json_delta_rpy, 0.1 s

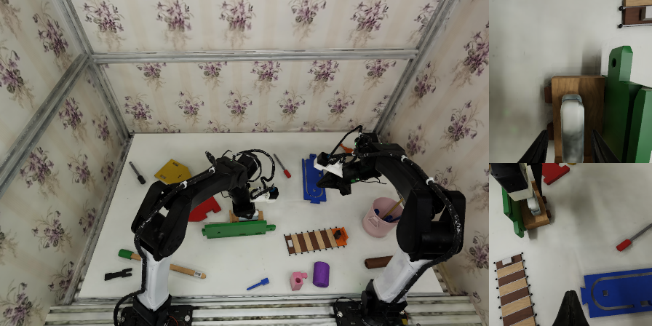R 358 -205 152, 15 69 -71, 97 -23 -1, 0. L 310 34 70, 0 -26 -97, -100 -8 2, 43. Camera -149 59 875, 64 -2 -77, -2 -100 0

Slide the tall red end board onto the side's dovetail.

{"right": {"position": {"x": -3.7, "y": 10.4, "z": -1.5}, "rotation": {"roll": -0.2, "pitch": -0.2, "yaw": 1.0}, "grip": 0.35}, "left": {"position": {"x": 3.3, "y": 6.2, "z": 6.4}, "rotation": {"roll": -0.3, "pitch": 0.1, "yaw": 0.7}, "grip": 0.47}}
